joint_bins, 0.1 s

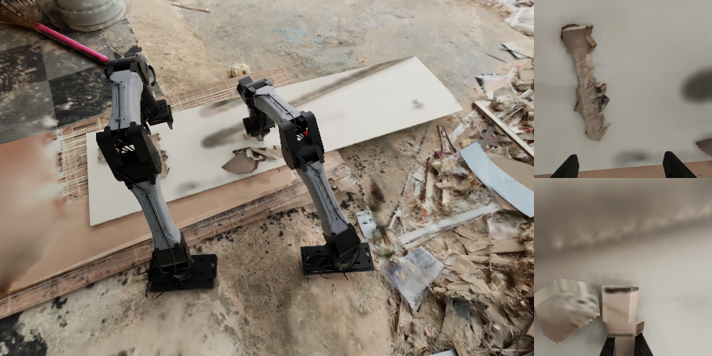R joints 25 147 132 -71 2 11, 463 -21 15, 6 0 -100, 24 -97 2, 16. L joints 10 125 124 -87 0 -5, 420 302 145, 3 0 -100, 24 -97 0, 67. Camera -180 -20 891, 47 -2 -88, -6 -100 -1

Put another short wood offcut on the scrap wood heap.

128 125 129 126 128 128 28 128 128 128 128 128 128 181
